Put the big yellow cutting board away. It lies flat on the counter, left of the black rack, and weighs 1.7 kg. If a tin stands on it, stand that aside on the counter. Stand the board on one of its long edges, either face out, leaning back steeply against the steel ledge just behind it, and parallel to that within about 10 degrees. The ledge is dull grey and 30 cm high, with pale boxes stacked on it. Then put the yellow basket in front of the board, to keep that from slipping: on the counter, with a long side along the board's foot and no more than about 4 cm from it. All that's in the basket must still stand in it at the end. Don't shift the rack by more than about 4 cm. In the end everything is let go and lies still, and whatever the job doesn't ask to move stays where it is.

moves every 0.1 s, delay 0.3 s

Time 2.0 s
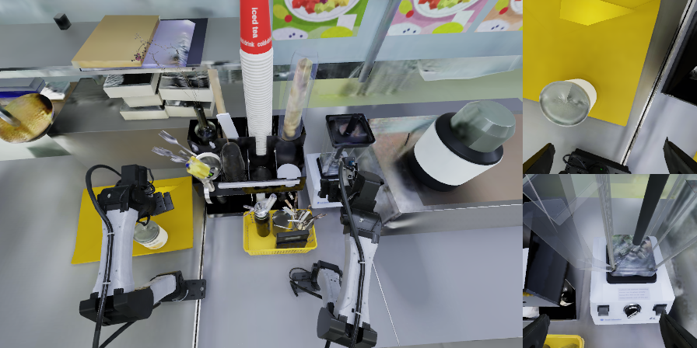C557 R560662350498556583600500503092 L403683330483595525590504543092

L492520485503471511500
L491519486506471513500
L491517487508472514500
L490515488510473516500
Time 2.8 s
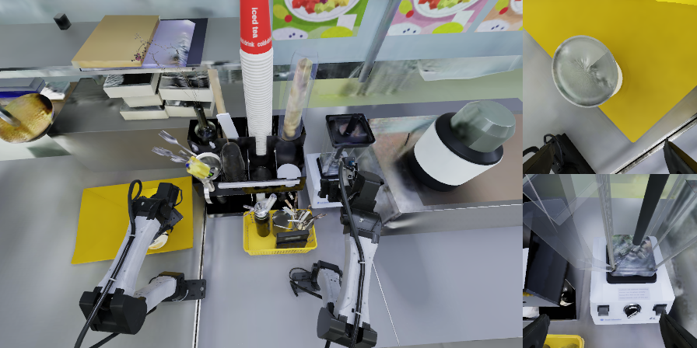C557 R560662350498556583600500503092 L401700320457590511560519578092

L490512498521481518500
L490520500521483517500
L490524502519485515500
L490521502515488512500
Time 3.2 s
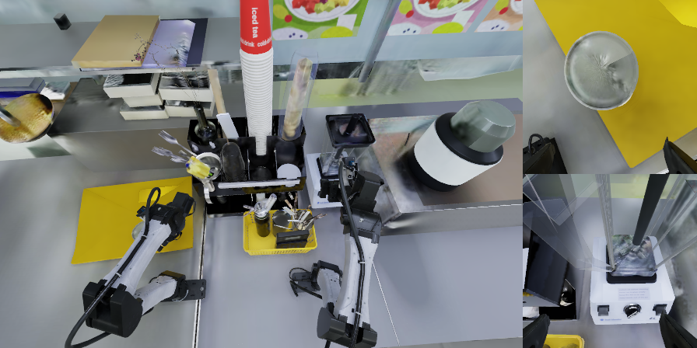C557 R560662350498556583600500503092 L400706317442580512541516590092

L491516501510492509500
L492513501507495506500
L494512501504497504500
L494511500502498503500
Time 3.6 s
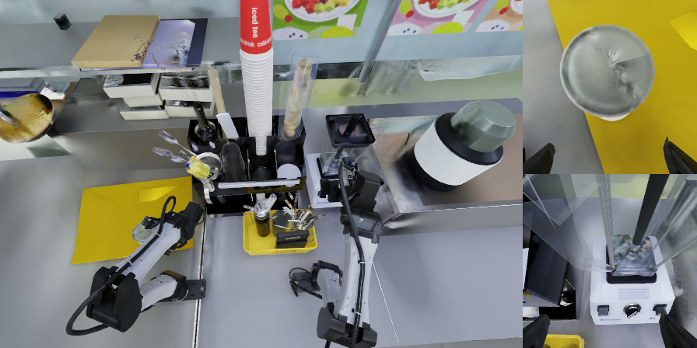C557 R560662350498556583600500503092 L398715318431571516527505596092

L495509500501498503500
L495507499500499503500
L494506499501498503500
L494506499501498503500
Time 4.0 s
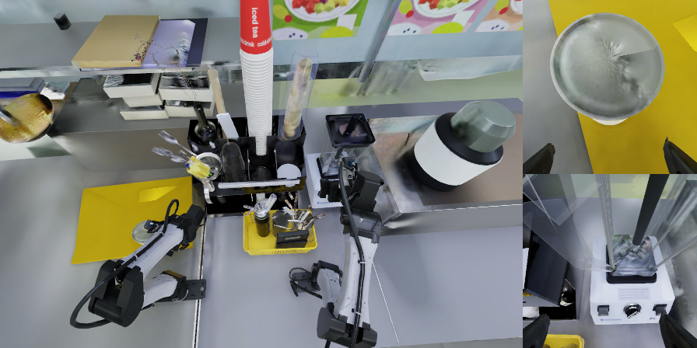C557 R560662350498556583600500503092 L398720318429569517525502597092

L493507499500498503500
L494505499500498503500
L494501499500498503500
L495499499
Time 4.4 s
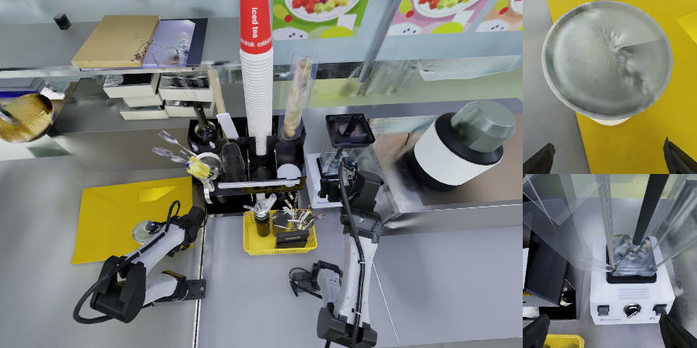C557 R560662350498556583600500503092 L397722318429568517524502597092

L495498499
L495498500
L495498500
L496499500
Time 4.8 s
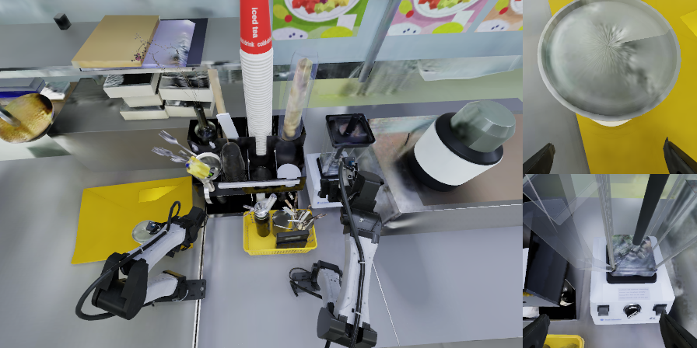C557 R560662350498556583600500503092 L397724318429568516524503597092

L498499500
hold
hold
hold
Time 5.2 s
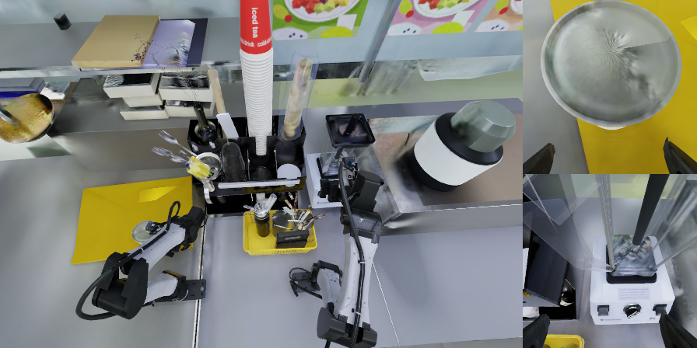C557 R560662350498556583600500503092 L396723318427567515523502597092

hold
L490505502
L480510504
L476508502498502500500
L478502501495505501500
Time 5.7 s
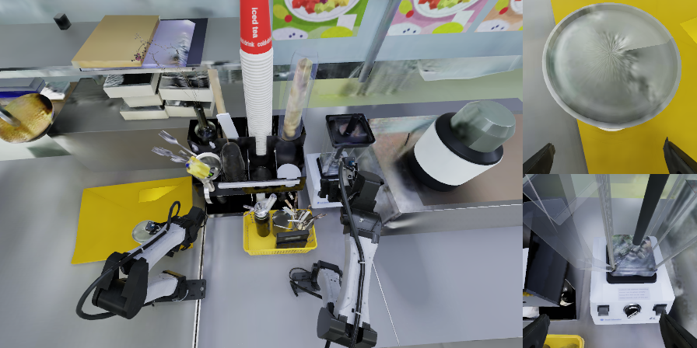C557 R560662350498556583600500503092 L395724319427567516521499598092

L480498502495506501500
L480498503494506500500
L481498503494506500500
L482499504495506499500
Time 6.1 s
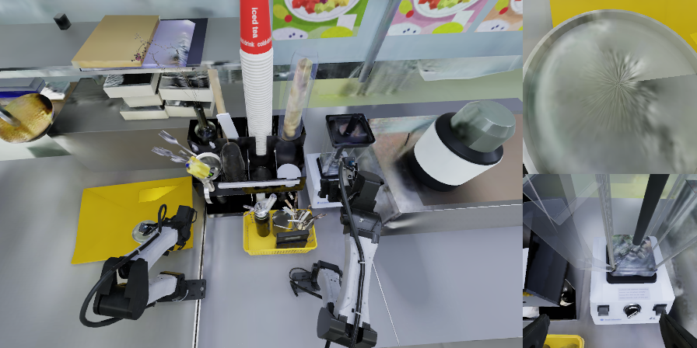C557 R560662350498556583600500503092 L388726320427566515517497598092

L491501503495506498500
L498501502496506498500
L502501502497506498490
L503501502499504498490
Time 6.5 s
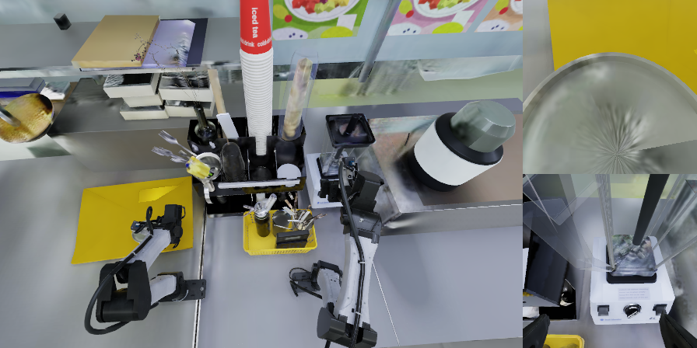C557 R560662350498556583600500503092 L380726321425565514518499598092

L503501500499503498495
L503501500499503498500
L503501500499503498500
L502501501
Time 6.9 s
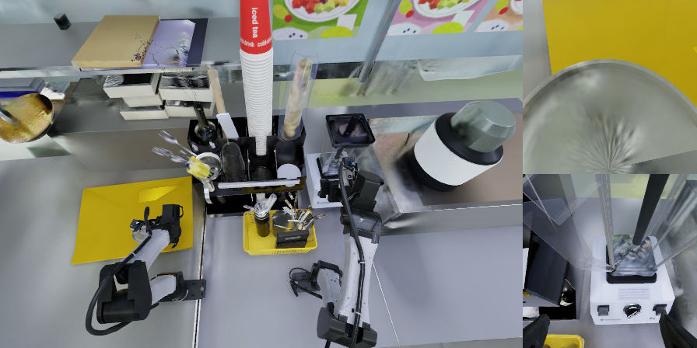C557 R560662350498556583600500503092 L379726322426566515520501598086

L502501501499501498486
L502501501
L502501502
L501500502
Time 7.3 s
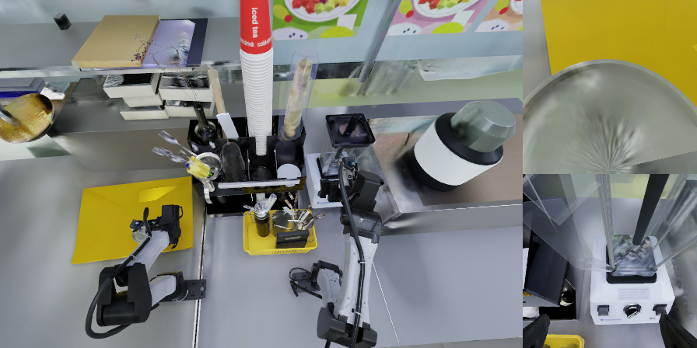C557 R560662350498556583600500503092 L380726321427566516522501598086

L501500502
L501493502
L501485502
L500473503
L498462505503500502490
L495449509506499505490
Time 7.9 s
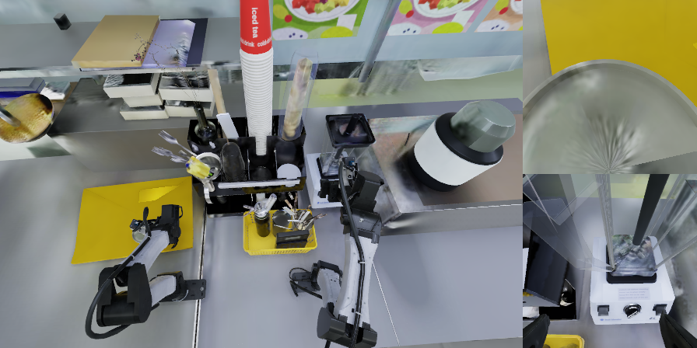C557 R560662350498556583600500503092 L380725321428568515522503597086

L490436514510498508490
L486441519513497512490
L484452519514496513490
L484465513511495513490
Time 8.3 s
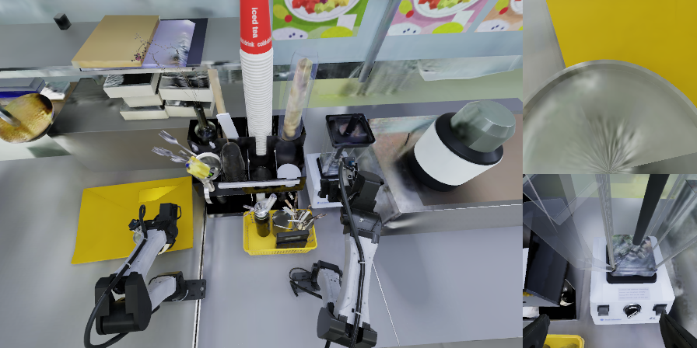C557 R560662350498556583600500503092 L384722317436576509526511596086

L484469509509495513490
L484469510509495513490
L484469510509495513490
L485470508509495513490
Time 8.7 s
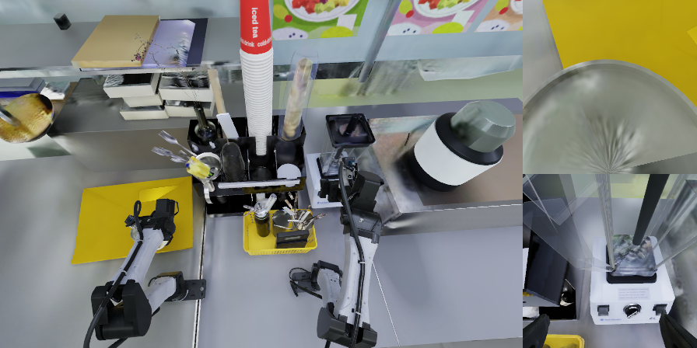C557 R560662350498556583600500503092 L384717319436576512527507596086

L486475504507495512490
L488482501504496511490
L490488500502497508490
L493492499501498506490
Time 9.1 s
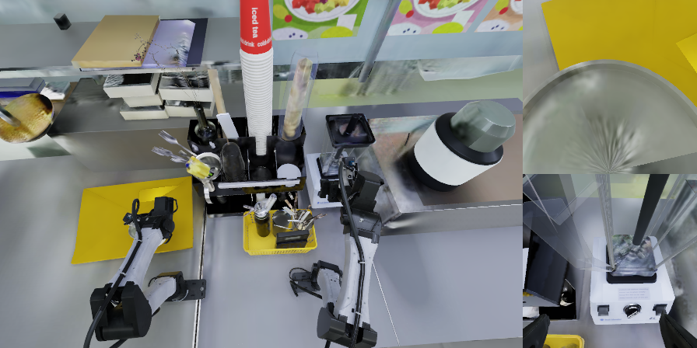C557 R560662350498556583600500503092 L383712321434574515526503597086

L495495499500499504490
L497496500500499503490
L499498500
hold
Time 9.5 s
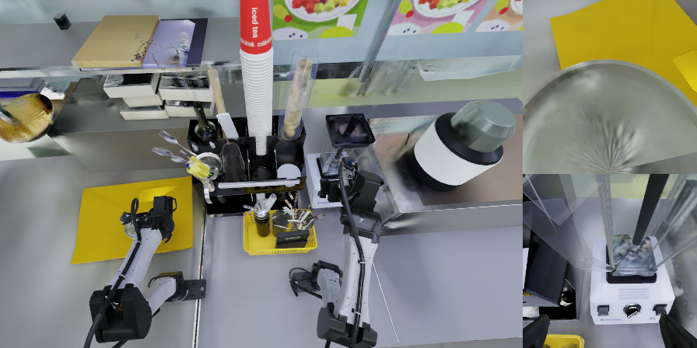C557 R560662350498556583600500503092 L381709322429569516523502597086

hold
hold
hold
L489502489500493499490
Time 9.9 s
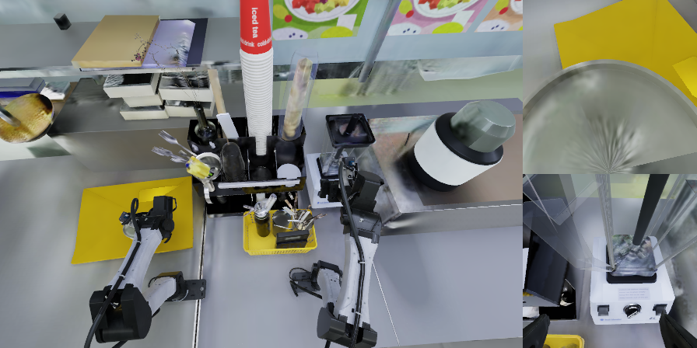C557 R560662350498556583600500503092 L380708322427567515522502597086

L479503478500485499490
L480503479500486499490
L481504475499484499490
L479505470499482499490
L484505474499485499490
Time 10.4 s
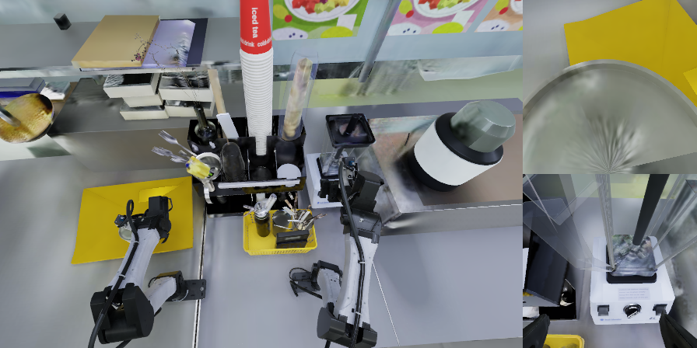C557 R560662350498556583600500503092 L375708317426567508511501599086

L484506472498484499490
L484507467498482498490
L487507471498485498490
L489508469498484498490
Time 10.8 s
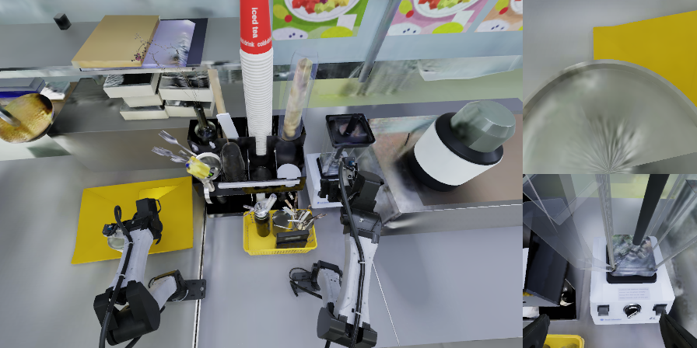C557 R560662350498556583600500503092 L369708311426567497496500600086

L489508465498482498490
L492508470497485498490
L494509467497484497490
L493510463497481497490
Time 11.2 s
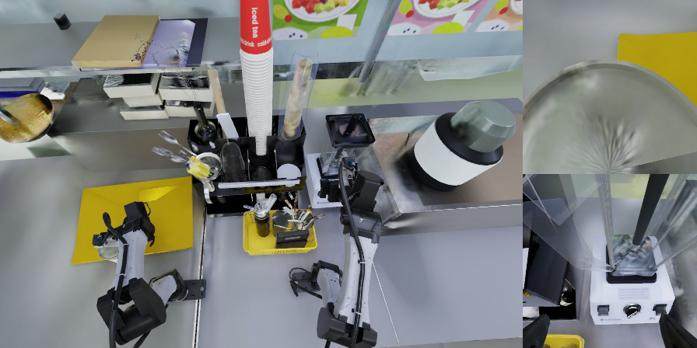C557 R560662350498556583600500503092 L363708302427567484477499597086

L496509468497485497490
L499510467498484497490
L500510462498481497490
L502512454498477497490
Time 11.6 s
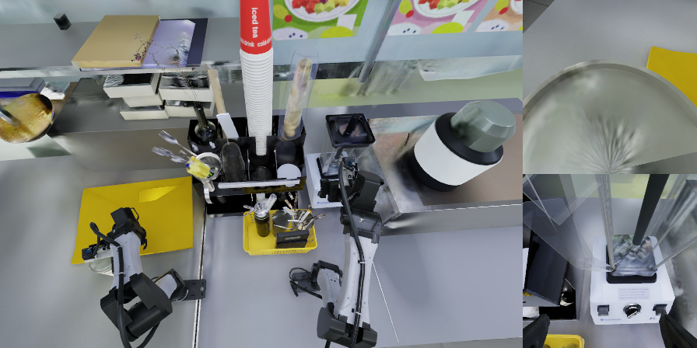C557 R560662350498556583600500503092 L359709290433567468456499590086

L506514452498476496490
L510515453498476496490
L515517453498475495490
L520519455498475494490
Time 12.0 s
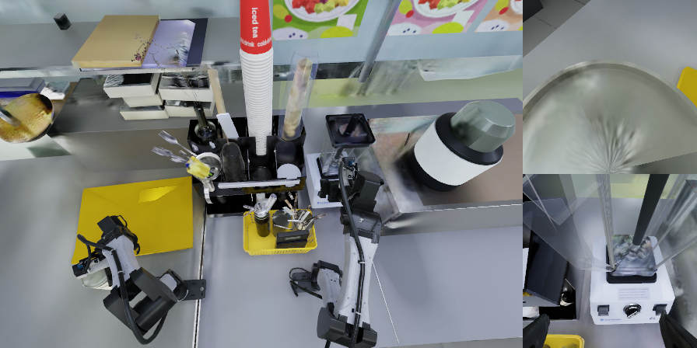C557 R560662350498556583600500503092 L357709280440567457440498580086

L524521456498475494490
L528522458498475494490
L532524460498475494490
L536524463498475493490
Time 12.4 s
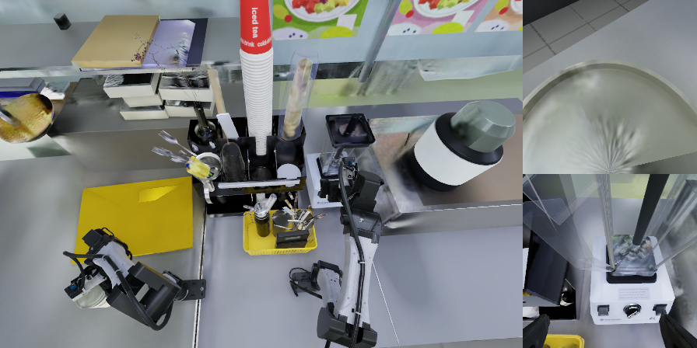C557 R560662350498556583600500503092 L358711266454568443420496560086

L539524465498474493490
L542523468499474494490
L544523470499474494490
L536519480499482493490
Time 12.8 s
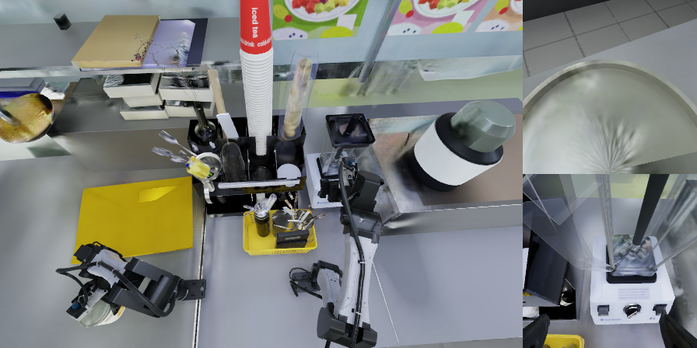C557 R560662350498556583600500503092 L363714254471568433407496536086

L535519484499484493490
L535518486499485492490
L538518485499484491490
L533516489499488491490
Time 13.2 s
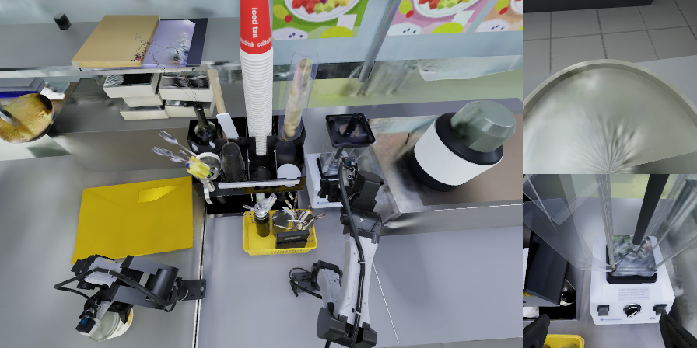C557 R560662350498556583600500503092 L371717246487568428401494513086

L531515492499490491490
L531515493500491491490
L532515493500491490490
L531514494500491490490
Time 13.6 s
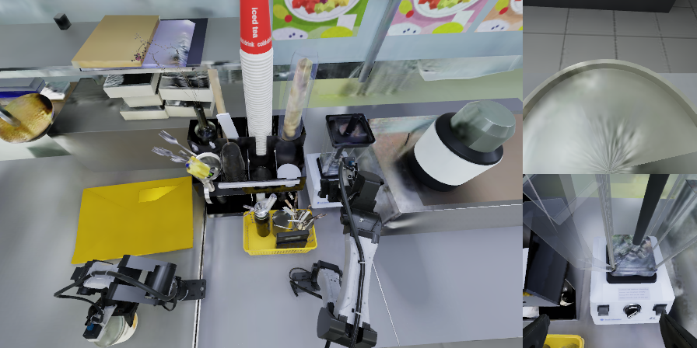C557 R560662350498556583600500503092 L375719242496568427400493499086

L530514495500492490490
L530514495500492490490
L531514495500493490490
L529513496500494489490
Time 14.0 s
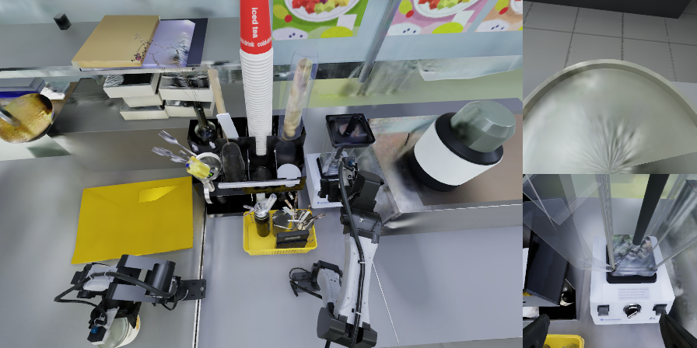C557 R560662350498556583600500503092 L378719240502568427401492490086

L527512498501496489490
L524511499501497489490
L523511500501498489490
L522511500501499489490
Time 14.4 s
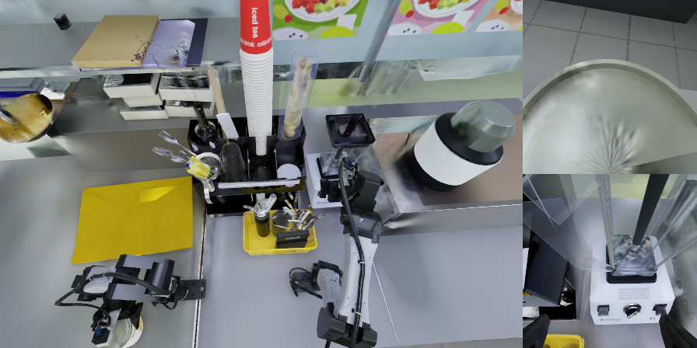C557 R560662350498556583600500503092 L380720239506568427402492485086

L522511500501499489490
L518509500501499491490
L511505500501499495490
L505503501
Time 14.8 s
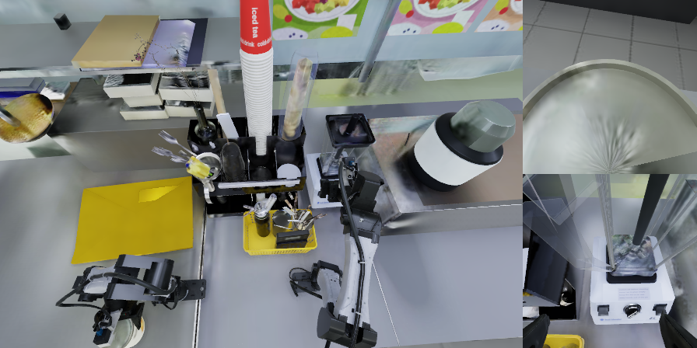C557 R560662350498556583600500503092 L384721238510567427401496483086

L503502501
L502502501
hold
hold
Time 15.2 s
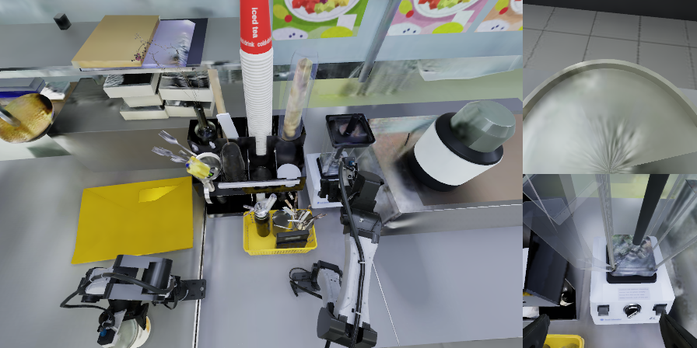C557 R560662350498556583600500503092 L386723238513567427402500483086

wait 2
L500506500
L500513500
L500516500
L499515500
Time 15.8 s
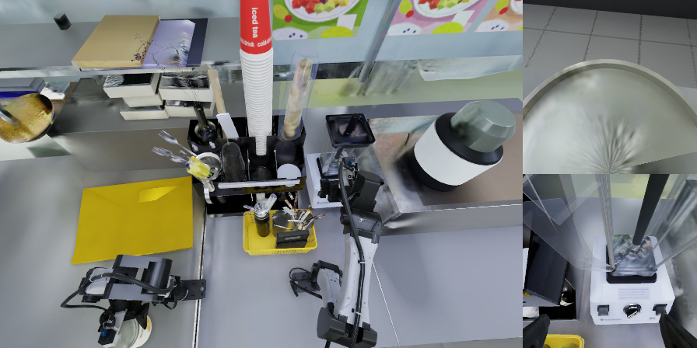C557 R560662350498556583600500503092 L386723238514567427402501483086

L499513500
L498512500
L499512500
L501516501
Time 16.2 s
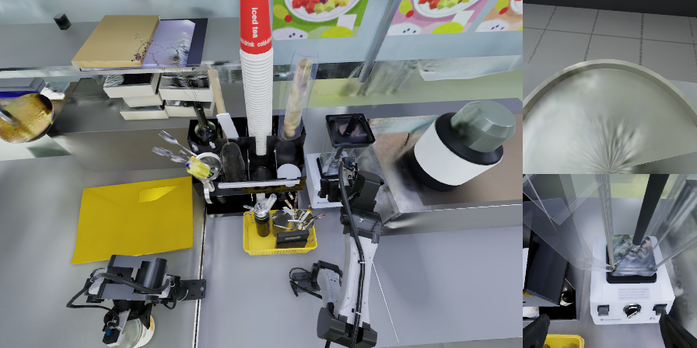C557 R560662350498556583600500503092 L387728238514567427402502482086

L502517503503500500514
L503519506505499500507
L503519510507498501505
L505519513509497500500
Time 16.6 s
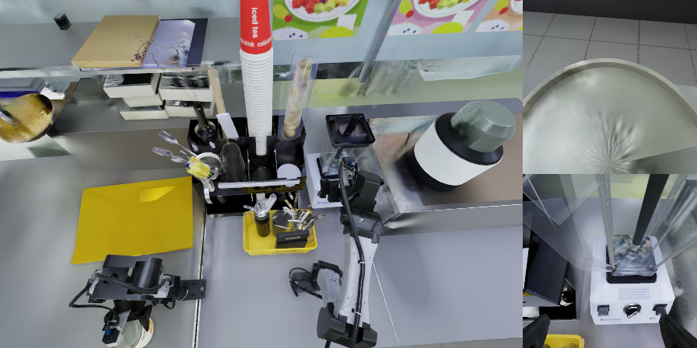C557 R560662350498556583600500503092 L386729236512562422401501485087

L504516523511499498500
L502513531513501495500
L495500538515504493500
L486485539515505492500
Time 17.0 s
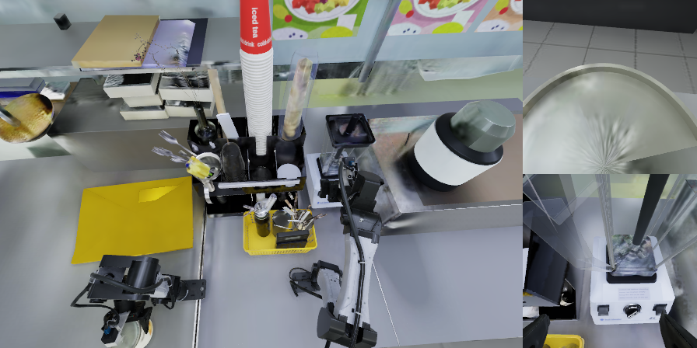C557 R560662350498556583600500503092 L385728235512558420401500486092

L480471534514502496500
L477462529513499499500
L469463521511495505500
L460467516510493509500
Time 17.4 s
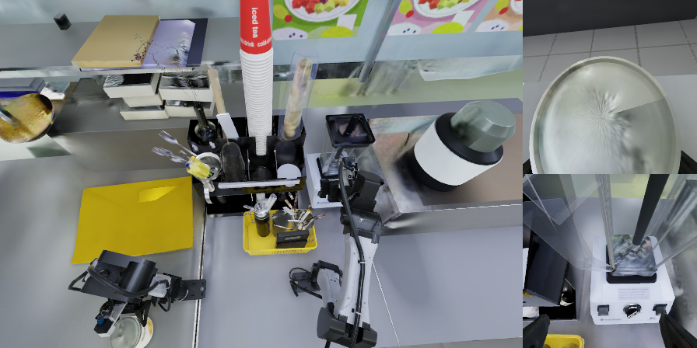C557 R560662350498556583600500503092 L383719243513559420401516496092

L473485513509493507500
L489500511509494503500
L500509509508495500500
L501509509508495500500
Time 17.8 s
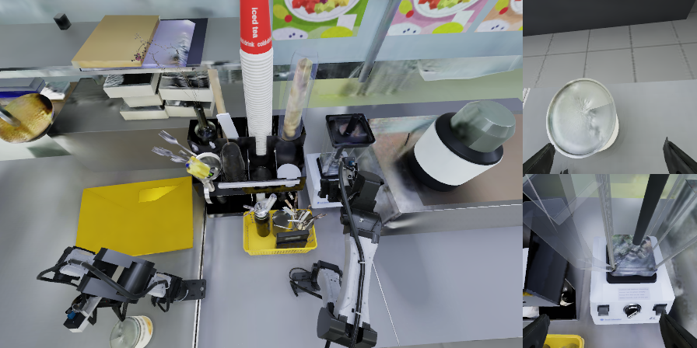C557 R560662350498556583600500503092 L371704246510561422401510495092

L501509510508495500500
L501509510508496501500
L502509509508496500500
L503509508507497500500
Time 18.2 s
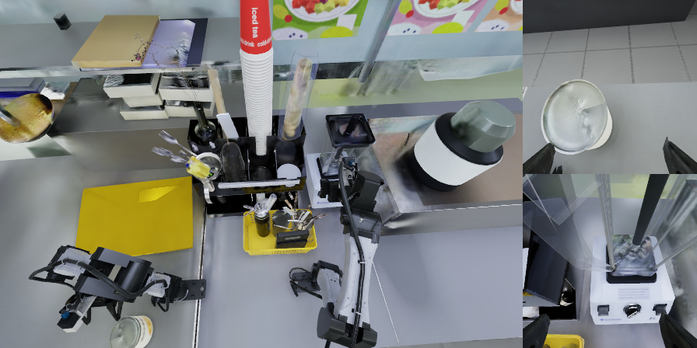C557 R560662350498556583600500503092 L371704246511561422401510495092

L502507507506497500500
L501505505504498500500
L500503503
hold
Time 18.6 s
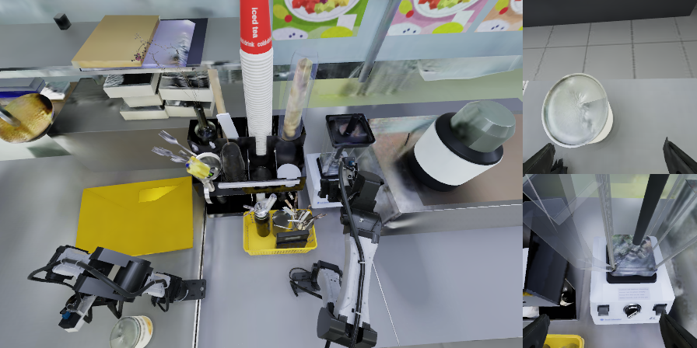C557 R560662350498556583600500503092 L372706248513565425401511492092

hold
hold
hold
L487503508503503502493
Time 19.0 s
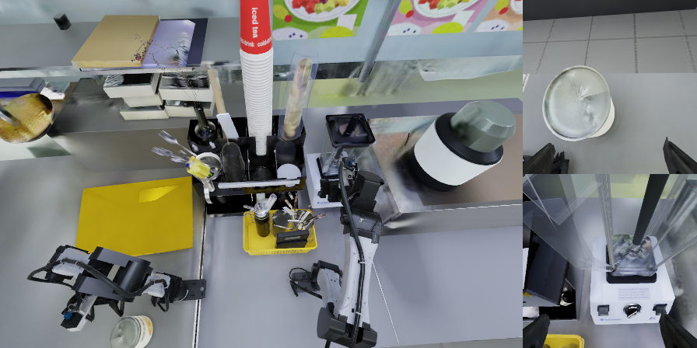C557 R560662350498556583600500503092 L372707249514567427401511491092

L475506517506505503493
L468509524509507502500
L479507520508506499500
L480508522508508499492
L476509526509509500492
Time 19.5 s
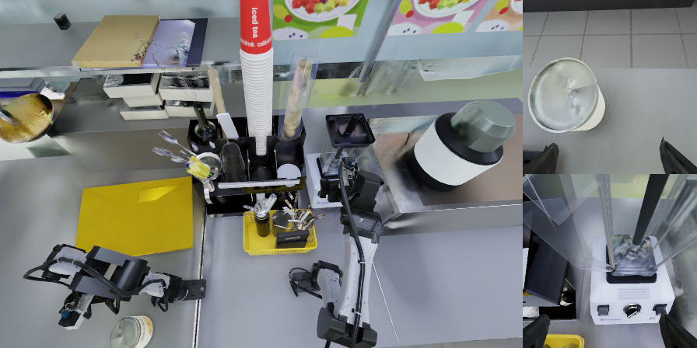C557 R560662350498556583600500503092 L366708251510570429401507492085

L470510531510510500500
L481508524508508498500
L482508525508509499493
L478508529508510500493
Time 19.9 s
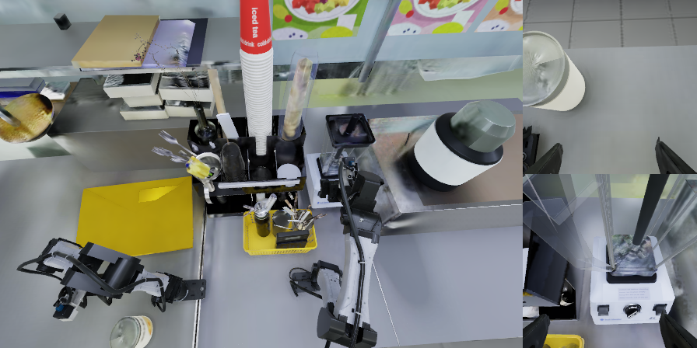C557 R560662350498556583600500503092 L357711259504576435400504498078

L472510534510511500500
L482508526507509498500
L484508527507509498493
L480508532508510500493
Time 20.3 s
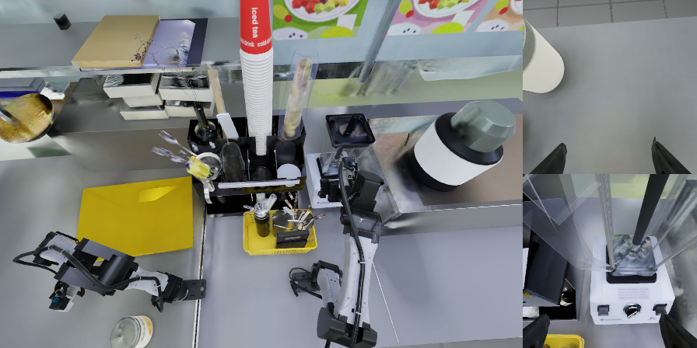C557 R560662350498556583600500503092 L349713267498582442400501505071

L475509537509512501500
L484507528507510499500
L486507529507510498493
L482508533508511499493
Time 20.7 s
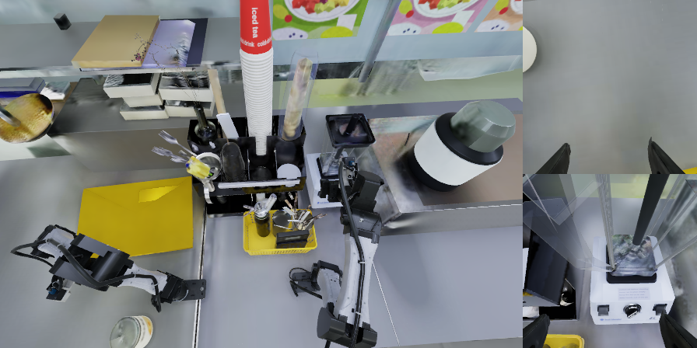C557 R560662350498556583600500503092 L342716275493586449401498512065

L477510540509513500500
L487508530506511499500
L488507531506511499493
L485507535507511500493
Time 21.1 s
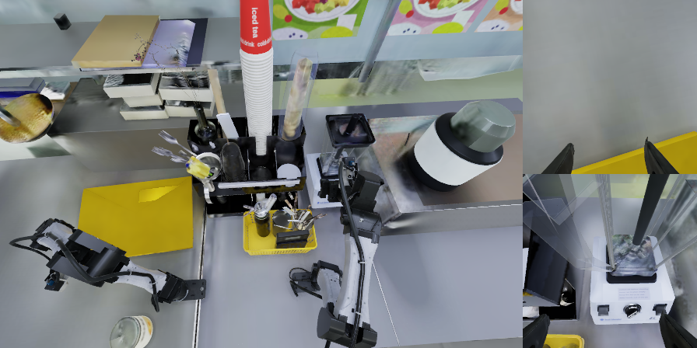C557 R560662350498556583600500503092 L335718285487590458402495519058

L480508542509513501500
L489508532506511499500
L490507533506511499493
L487507537507512500493
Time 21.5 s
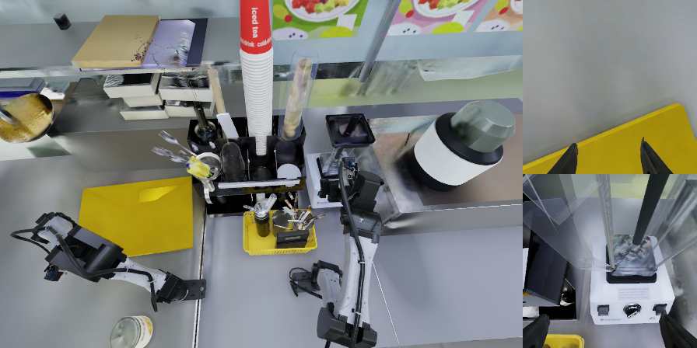C557 R560662350498556583600500503092 L328720295482592466404491527052

L484508545508514501500
L492507534506511499500
L493507535506512499493
L490507539507512500493
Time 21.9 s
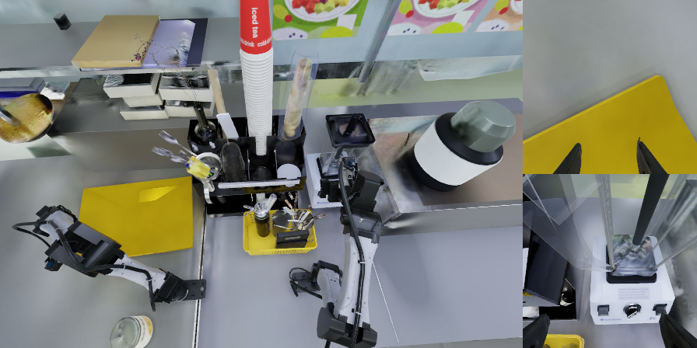C557 R560662350498556583600500503092 L322722307476594477407485535045

L487508546508514501500
L494507536506512500500
L496507536506512500494
L494506540507513501494
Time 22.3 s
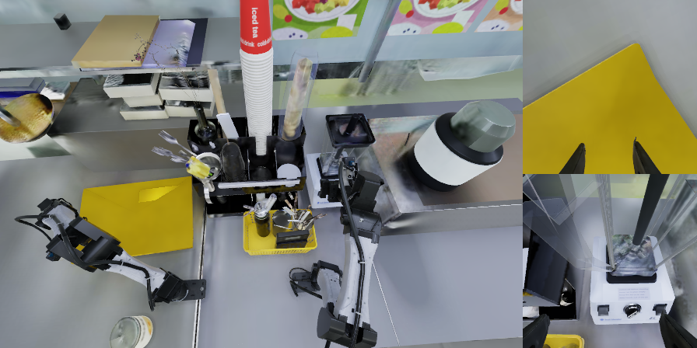C557 R560662350498556583600500503092 L317724318472595486411480542038

L492507548508515501500
L497507537505513500500
L498506538505513500493
L497505542506514501493
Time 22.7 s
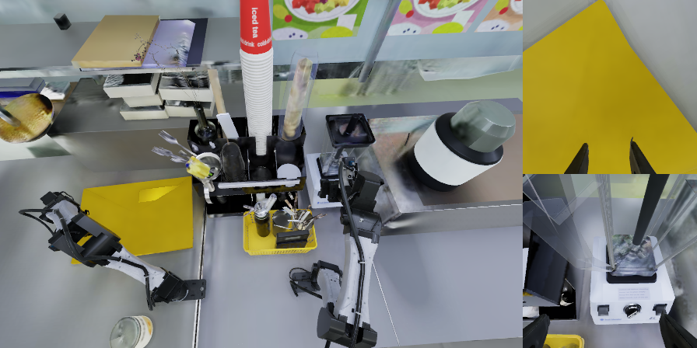C557 R560662350498556583600500503092 L313725329469595497416474548033

L495506550508516502500
L501507538505513500500
L503507538505513500493
L501505542506514502493
